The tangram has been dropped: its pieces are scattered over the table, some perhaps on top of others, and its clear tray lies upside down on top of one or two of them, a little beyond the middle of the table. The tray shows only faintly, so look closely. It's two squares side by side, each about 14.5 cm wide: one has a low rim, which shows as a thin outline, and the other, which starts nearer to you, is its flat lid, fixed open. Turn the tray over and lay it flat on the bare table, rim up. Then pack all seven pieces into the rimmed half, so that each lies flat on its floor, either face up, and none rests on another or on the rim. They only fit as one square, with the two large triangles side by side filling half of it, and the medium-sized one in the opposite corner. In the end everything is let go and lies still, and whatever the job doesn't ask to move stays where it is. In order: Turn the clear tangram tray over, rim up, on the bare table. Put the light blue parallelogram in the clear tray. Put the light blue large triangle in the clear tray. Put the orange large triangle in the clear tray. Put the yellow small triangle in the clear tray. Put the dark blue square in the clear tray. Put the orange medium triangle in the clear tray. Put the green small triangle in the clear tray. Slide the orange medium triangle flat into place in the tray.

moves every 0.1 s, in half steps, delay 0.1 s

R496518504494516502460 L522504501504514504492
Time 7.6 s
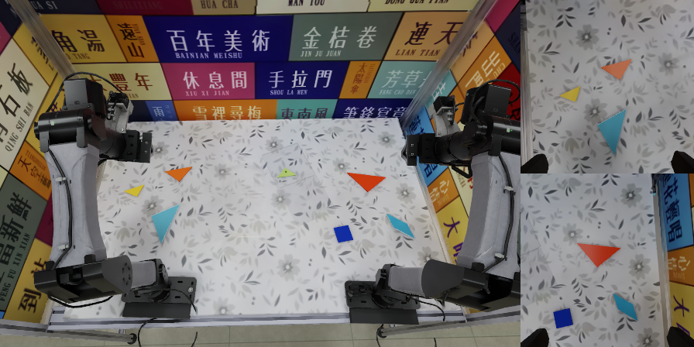C560 R603652353502587549600500496092 L427653355501589545600500497092

R490536505486530501460 L542508505509530509492
R479562513482542503476 L560512506513542513495
R475576520480550503500 L562504508521546517500
R487562521486546503500 L544492509521534513500
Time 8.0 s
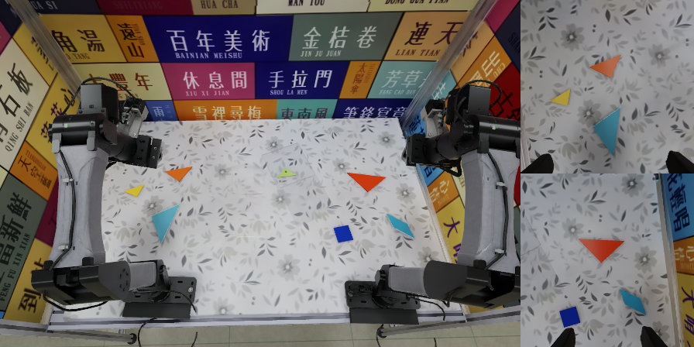C560 R598660353505591540599501485051 L436658354507589545598503480084

R486556527490546501500 L537492510521530513500
R482558529492546501500 L535496514521528513500
R470566530490544501500 L541500511519532513500
R466572532490544501500 L543500511519532513500
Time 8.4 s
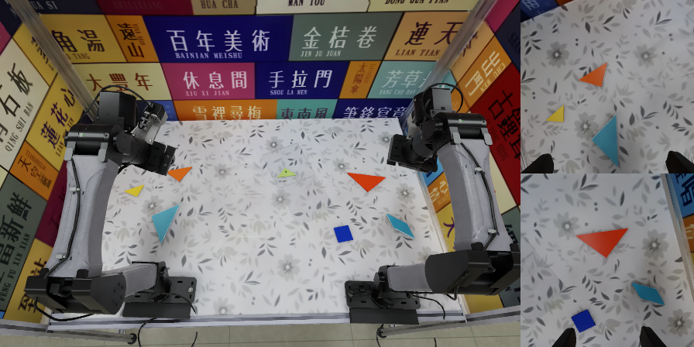C560 R594668356509594533595501470051 L442659355509587548594508467084

R466572534490544501500 L541498513521530511500
R464572534492544501500 L543500513521532511500
R478554527494536502500 L529494512519524509500
R476554525494536502500 L531492512519524509500
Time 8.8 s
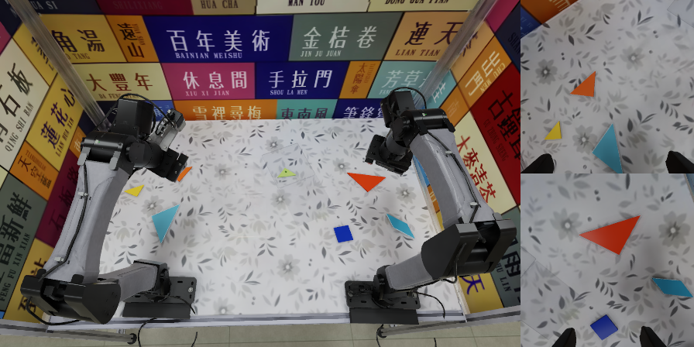C560 R586680362512596524588501453051 L450663355514585550586515451084

R472558526494536502500 L535496512519526509500
R460572527492536501500 L546502509519530511500
R471560520492530501500 L534496508518522507500
R471560520492532501500 L533494510520522507500
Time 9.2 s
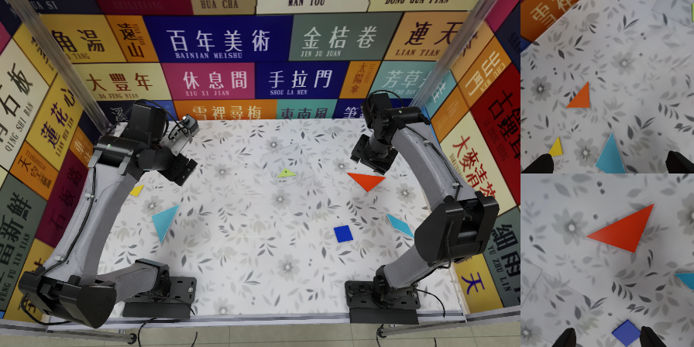C560 R581687365512597519582501443051 L455665356517584551579519442084

R469560522492534503500 L535496512522524507500
R456572525490536503500 L543502511521530509500
R465556520492528503500 L533496510520524507500
R462552524494530506500 L535496512520524507500
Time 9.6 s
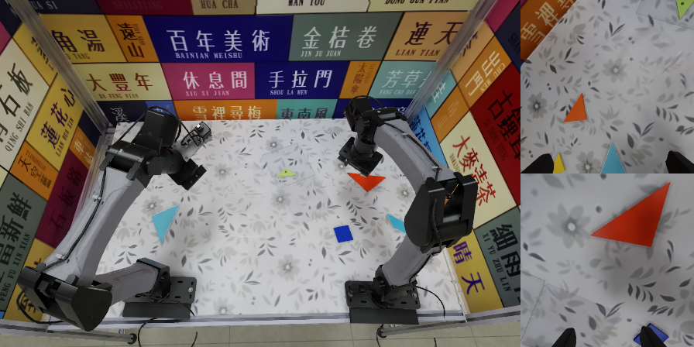C560 R575699369513599511573498432051 L461669356521583552569525432084

R458548527495534510500 L541498513522526507500
R450558531493538512500 L549504511522532507500
R444566532491542513500 L555510514521536509500
R442568532491546515500 L559510516523538510500
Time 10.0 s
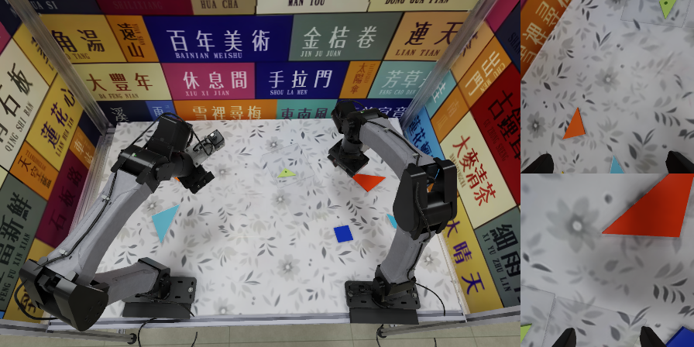C560 R570707373511599507564499423051 L467672356524582552559530425084

R452552527493540514500 L553506515522532507500
R455552521493540514500 L559514518521536509500
R457554519493542516500 L565520520523540512500
R465554514495534512500 L575530519523546514500
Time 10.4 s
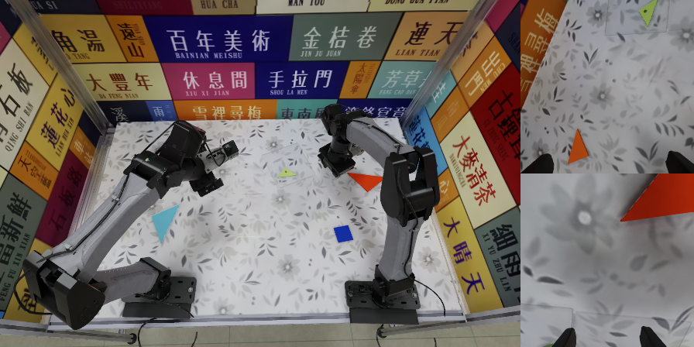C560 R563717377504600502546500411051 L476676356531579552541539417084

R478554507495522508500 L579532519525550514500
R486540501496512504500 L579530521525550512500
R493538492494508502500 L581530521525552512500
R495538484490506499500 L581530519525552512500
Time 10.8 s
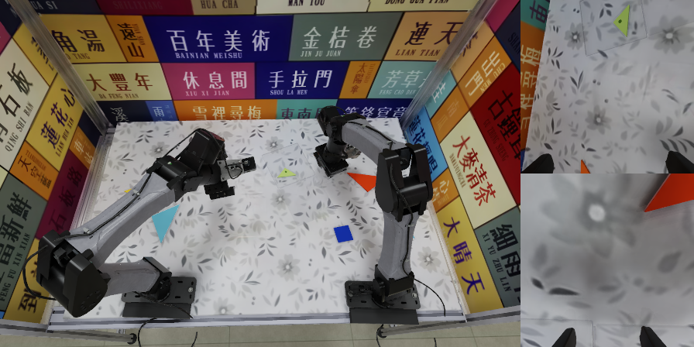C560 R560722381500600505539504408051 L486685357536579550517547413084

R497538478490504499500 L585530516525554510500
R499534478488502499500 L583530511524556508500
R499532478488502497500 L584530509524556508500
R499526480490502497500 L582530509522558507500
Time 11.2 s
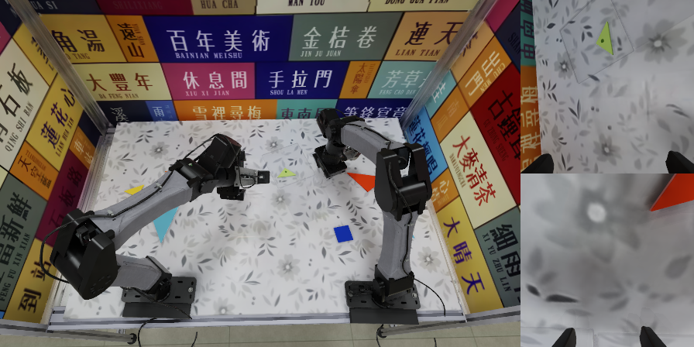C560 R560724381500600505538505408051 L496692359542578547492554416084

R499524480490502497500 L582532507522558507500
R499524478488502497500 L580532505522558507500
R499522478488502497500 L580530505522558507500
R502522476488502497500 L578524505522560507500
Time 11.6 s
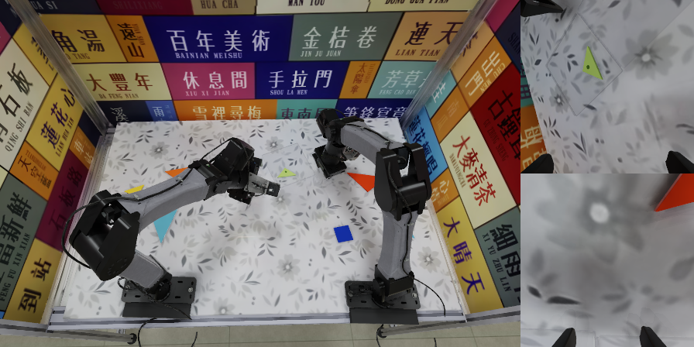C560 R560725381500600505538505408051 L505701359546579540467557425084

R501518478488502497500 L578520507522560505500
R501512482492502497500 L577512511522560503500
R501506486494502498500 L577508511524560504500
R503502488 L574510509522560503500
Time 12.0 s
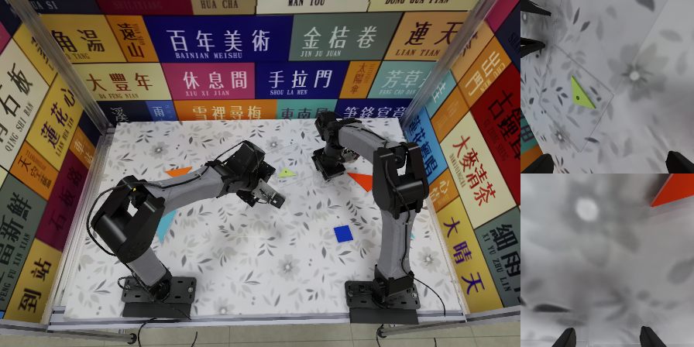C560 R560727380500600502537502407051 L513709360549581532445558440084

R503500490 L568512506522560505500
R505500492 L566518506518552503500
R502500494 L564522504514542501500
L560522504510534499500
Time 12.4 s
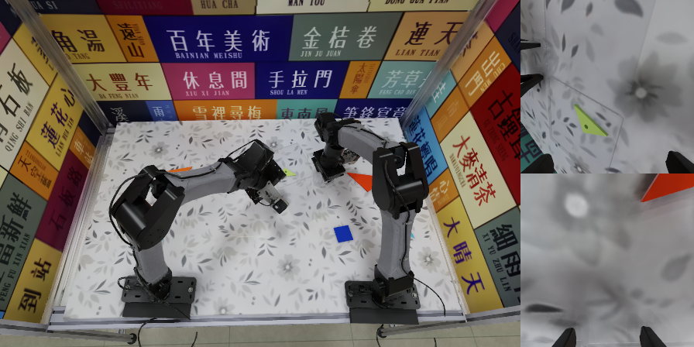C560 R560727379501600501537500407051 L518713362551581527431558457084

L550514501508526497500
L544506505506518494500
L538504504505514492500
L538504504503510492500
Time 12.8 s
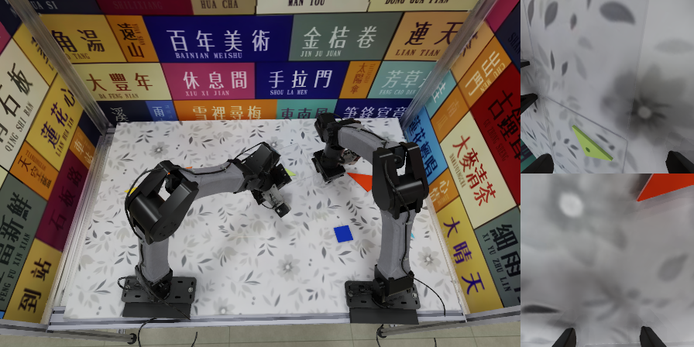C560 R560727378501600500537500407051 L522718362552582524426557465084

L534502502503510492500
L534500502503508492500
L534500502503508492500
L534500502501508492500
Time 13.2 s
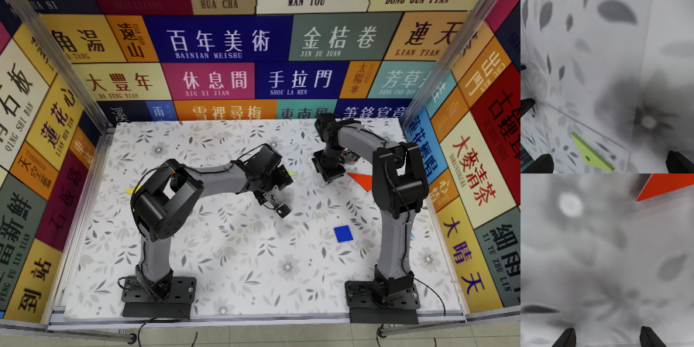C560 R560727378501600500537500407051 L524721363552582524426558466084

L530500502501506492500
L526502500500506494500
L522502497500506494500
L520504495498506496500
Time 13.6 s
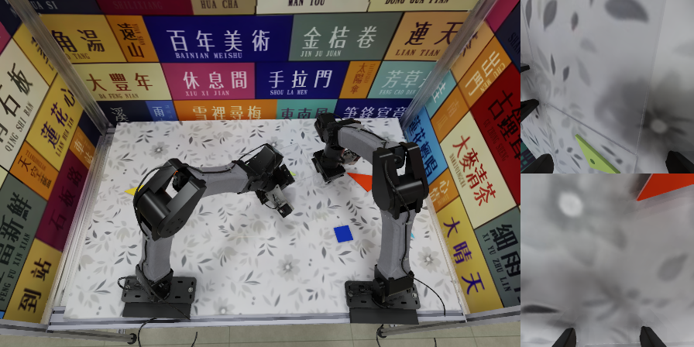C560 R560727378501600500537500407051 L525721364553581525426559467084

L520504493498506496500
L518504493498506496500
L518504493498506496500
L518504493498506496500
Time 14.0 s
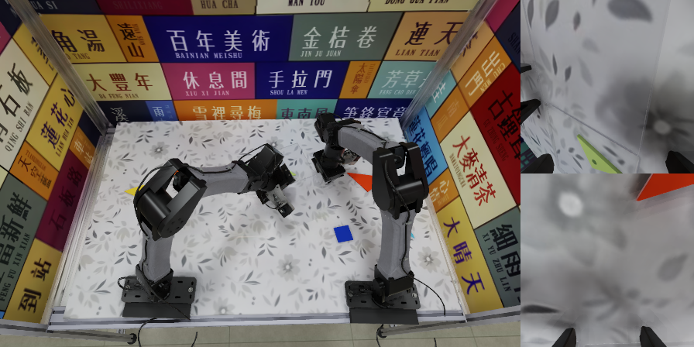C560 R560727378501600500537500407051 L526721364554580525427560468084

L514504493496506498500
L510504493496506498500
L504504494
L500504494
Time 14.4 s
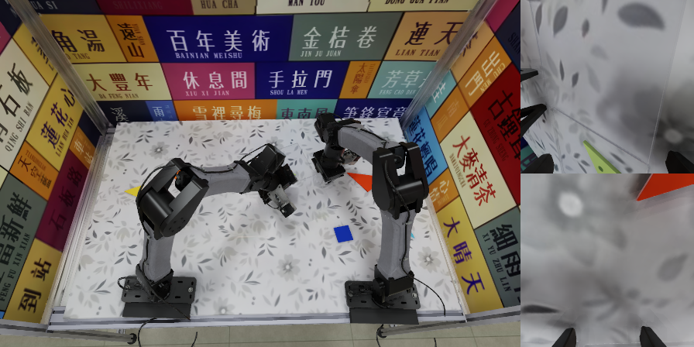C560 R560727378501600500537500407051 L528721364556579524427561469084

L498504496
L498504496
L498504498
L498504498
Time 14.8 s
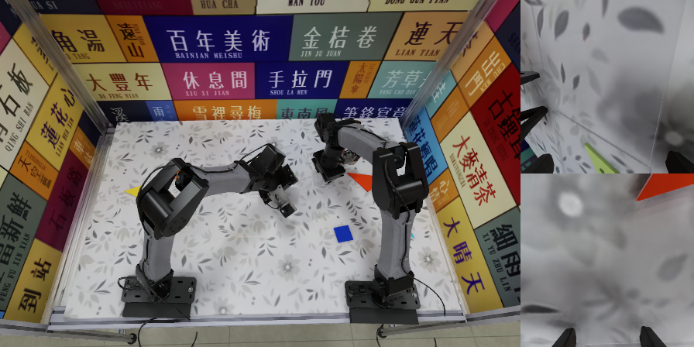C560 R560727378501600500537500407051 L528721363556579523427561469084

L496504498
L496504498
L496504498
L496504498
L496504498
R502502502 L500504502502498502500
R502506502 L504504504506498502500
R500506502 L508504507506498502500
R500506502 L510504507506498502500
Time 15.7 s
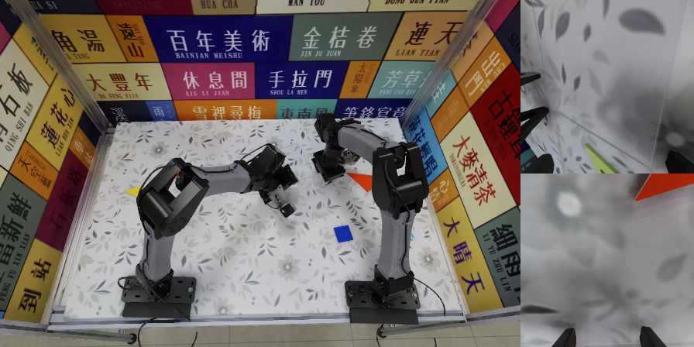C560 R560727378501600500537499407051 L528721363557579523427561470084

R500504504 L513504511
R500504504 L511504513
R500504506 L511504515
R500504506 L511504515504496502500
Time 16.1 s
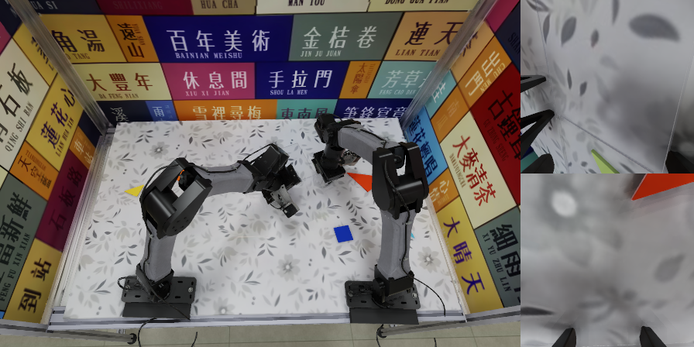C560 R560728377501600499537499407051 L531721364557579523427562471084

R500502506 L509504515504496502500
R500502506 L507504512504494504500
R500502506 L505504512504494504500
R498502502 L505504512504494504500
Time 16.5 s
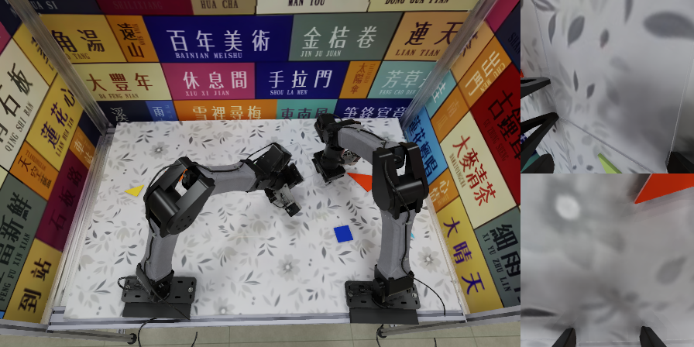C560 R560728378502600500537500407051 L533721364558578523427562472084

L503504512504494502500
R496502498 L501504510504494502500
R496502498 L499500510507494492500
R496502498 L497496510511494483500
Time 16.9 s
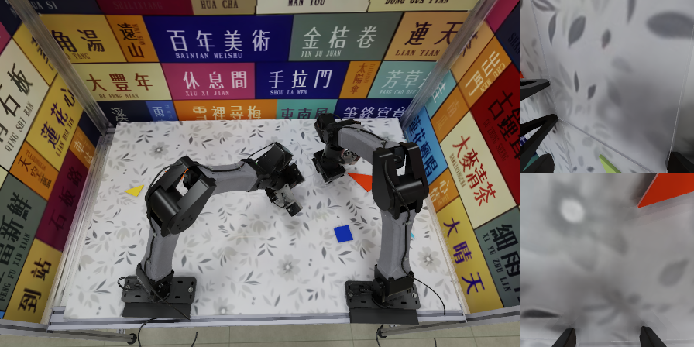C560 R560728378502600501537500407051 L533721365557579522427562472084

R496502498 L495494508514494475500
R498502498 L495490508516496469500
L495490508516496467500
L495490508516496465500
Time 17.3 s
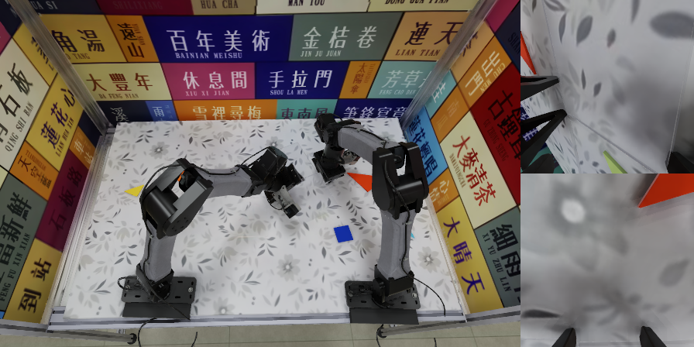C560 R560728379502600501537500407051 L533720364565571527433570475084

L495490508516496463500
L493490508514496465500
L492492507512496465500
L492492505510496467500
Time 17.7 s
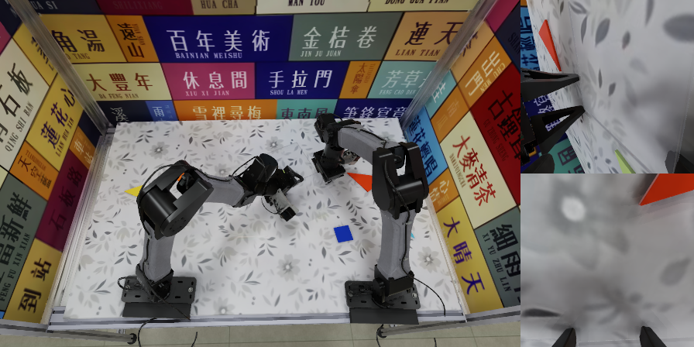C560 R560728379501600501537501407051 L533719364577556532447583482083

L490494505510496465500
L488494505512496465500
L488496505510496467500
L486496505510496471500
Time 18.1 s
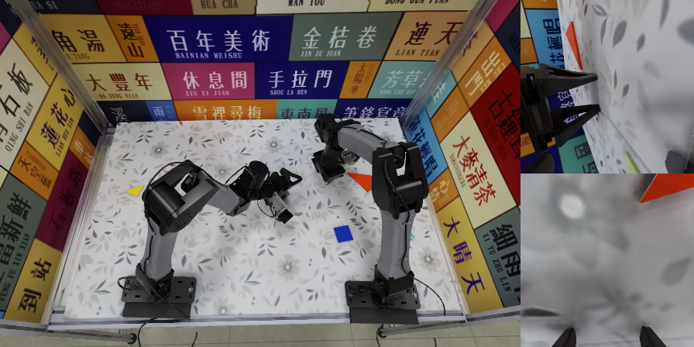C560 R560728378501600501537500407051 L534718364585541534460591488083

L486498505505494480500
L484500505501494488500
L484502507498494496500
L484502507496494498500
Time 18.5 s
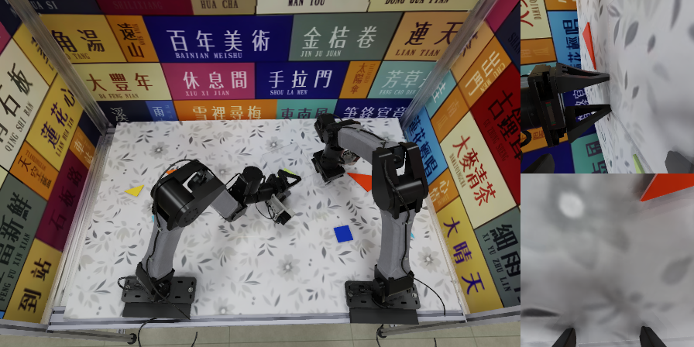C560 R560728378501600501537500407051 L534717364588531535469595492083

L484502507496494498500
L484502507496494498500
L486502507498494498500
L488502507498494500500
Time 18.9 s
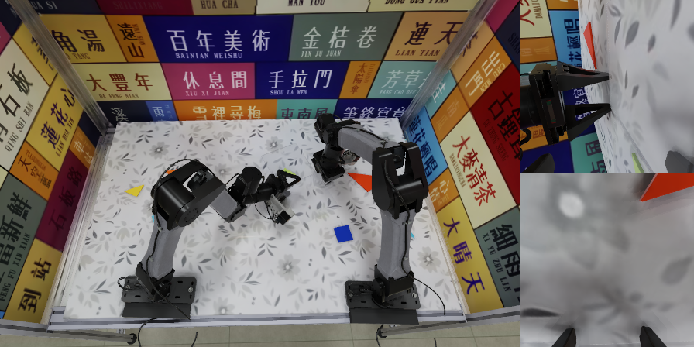C560 R560728378501600501537500407051 L533717364589531535471595491083

L492502505
L494502506
L496502506
L496502506
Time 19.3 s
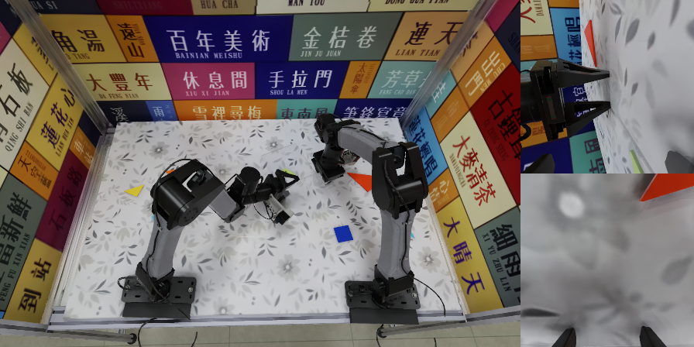C560 R560728378501600501537500407051 L532717364589530535471595490083

L496502504
L498502504
L498502504
L498502504
L498502504
L498502504
L498502504
L498502504
L498502504
L498502504
R500476500 L498502504
R500452500 L498502504
R519436487500510500500
R537426480504520502500
R556428464506530502500 L498498502502498500477
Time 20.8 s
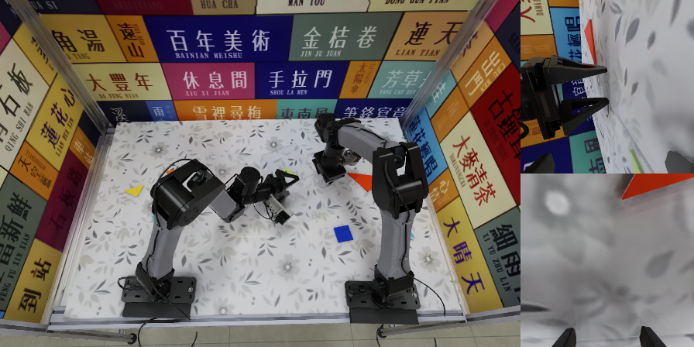C560 R561725376502600496536496407051 L532717364588530536471595490083

R573434453508540503500 L498498502502500500477
R565450456506538502500 L504490496502504498488
R561464456506536502500 L515476491505508492479
R559470456506534500500 L515476491505508492480
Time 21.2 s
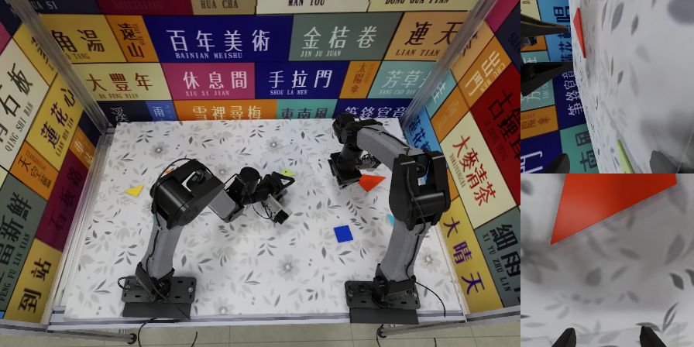C560 R571719369502600497521496402050 L530720365585535539468594486056

R563472454508534501500 L517470491507508492489
R567468460512534501500 L519464491507510490479
R569470460514532501500 L519464491507510490479
R568474464514532501500 L519462491509510491490
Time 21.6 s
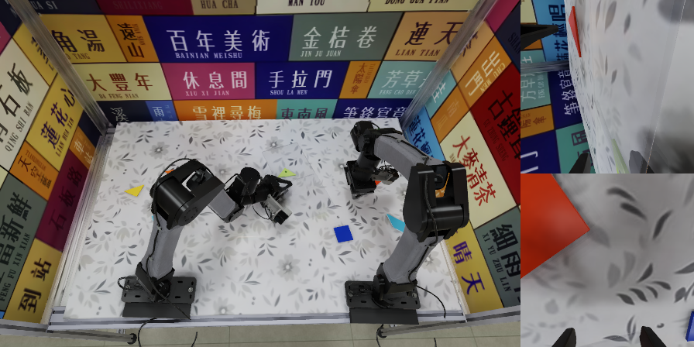C560 R583718358501600493503493400050 L529722365585537539466593485020

R568478466514530501500 L518460493509510489480
R568482468514530499500 L518458493509510489480
R566484466514530499500 L518458493509508489494
R568484466514530499500 L511486489500508498500
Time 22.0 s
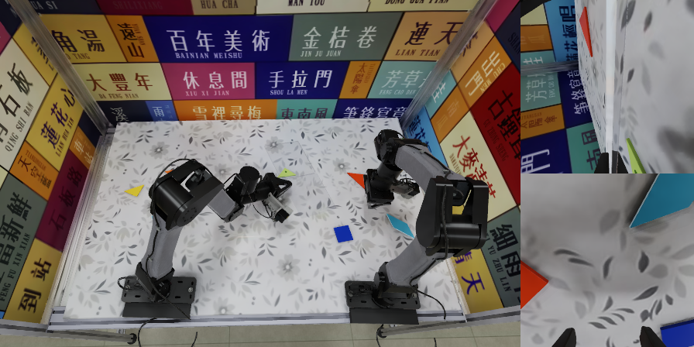C560 R594717349500600493487493401050 L531718366586532539470595489003

R570486466514530499500 L511486489500508496500
R568488466514528497500 L511486489500508496500
R568490464514530497500 L511488489500508496498
R564492468514528497500 L511488489500508498498
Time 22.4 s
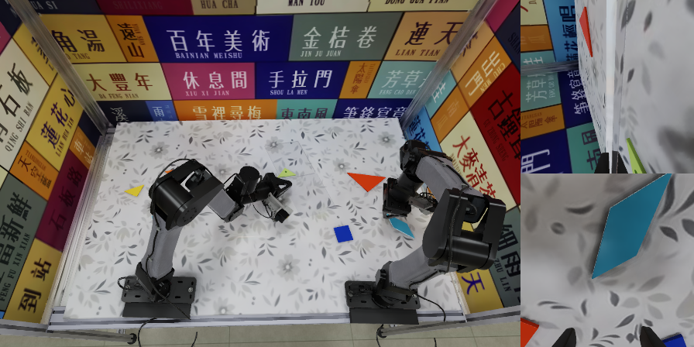C560 R606717340499600493469493405050 L531718366586532539470595489003

R560492474514526495500 L511488489500506498498
R549496483512522495500 L509488491500506498498
R541498489512518495500 L506490496
R536500494512516495500 L504490500
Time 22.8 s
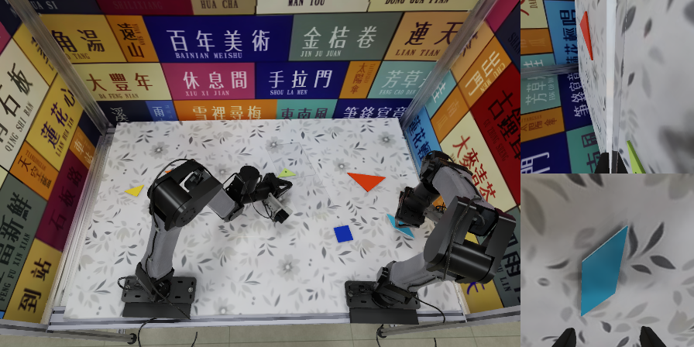C560 R613717335498600494456493411050 L531718365587533537469594489003

R532498496512514493500 L504492502
R524494502514510493500 L504492502
R518498507514506493500 L504492504
R513502511512504493500 L502492504
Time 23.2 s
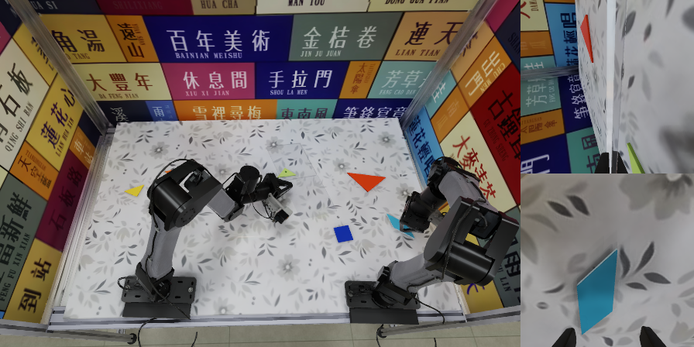C560 R616719332498600494449494414050 L531717364587533536469594489003

R511506513512502493500 L502492504
R511508515512500493500 L502492504
R511510515510500495500 L502492504
R511504515510500495500 L502492504
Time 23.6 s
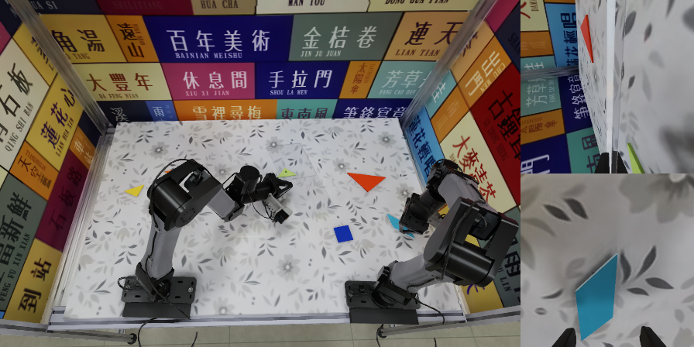C560 R616720332498600495449495414050 L531717364587533536469594489003

R511502513510502495500 L502492504
R509502511508502497500 L502494504
R507500508508502497500 L502494502
R509500511508500497500 L500494502
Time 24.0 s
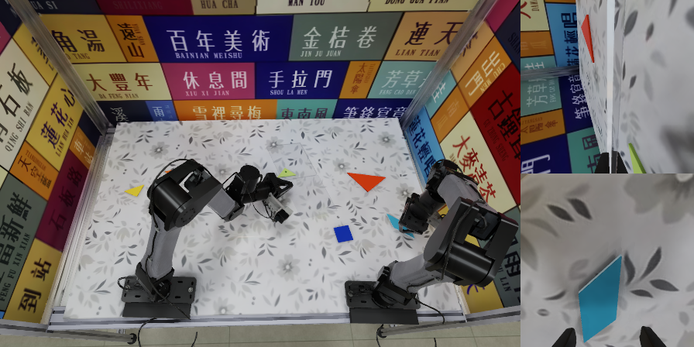C560 R617721332499600496448496414050 L531717365587532536469595489003

R509500511508500497500 L500496502
R507498508508500497500 L500496502
R504498506506500496500 L500496502
R502496506 L500496502
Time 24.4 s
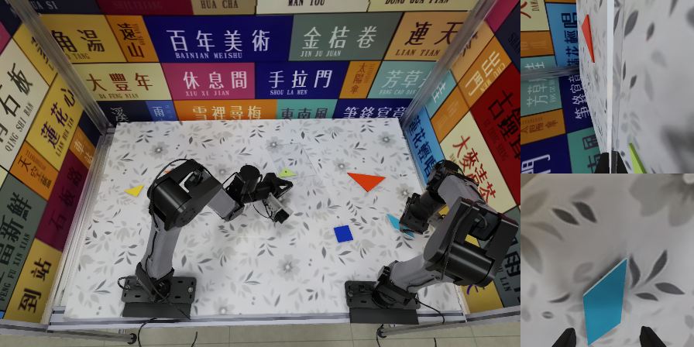C560 R618722333500600498448498415050 L531717365587532536469595489003

R502494506 L500496502
R502494504 L500496502
R500494502 L500496502
L500496502
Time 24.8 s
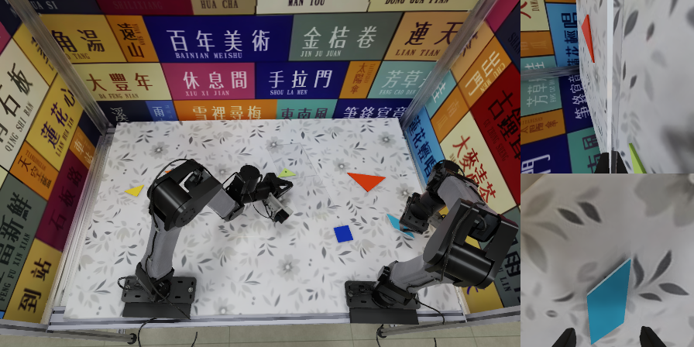C560 R618721334501600500448500415050 L531717365587532536469595489003

L502496500
L502496500
L500496502
R498506500 L500466502496498498498
R498514500 L500436502490496497498
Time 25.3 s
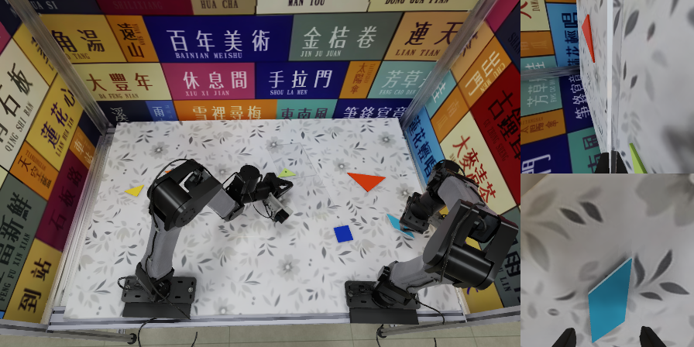C560 R618721334501600500448500415050 L531717365587532537470595489003

R496520500 L500416500484496499498
R498518500 L498446498482496501498
R498522502498502502500 L494470496464492502498
R498526504 L491492491446488501498
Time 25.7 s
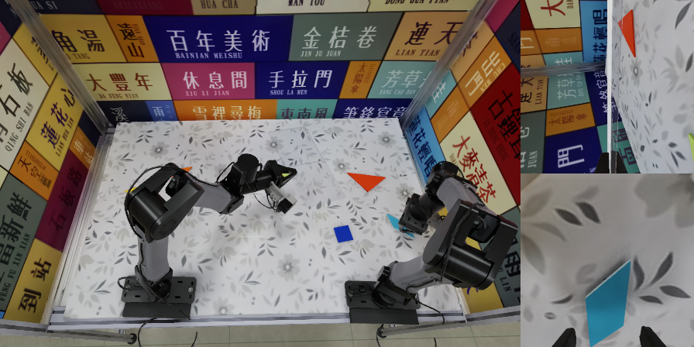C560 R618722334501600500448501415050 L533698366589524538477597492003

R498530502 L489484491436486496498
R496532500 L490462493435482490498
R496526500 L486458493433482486498
R496524500 L485466491431482488498
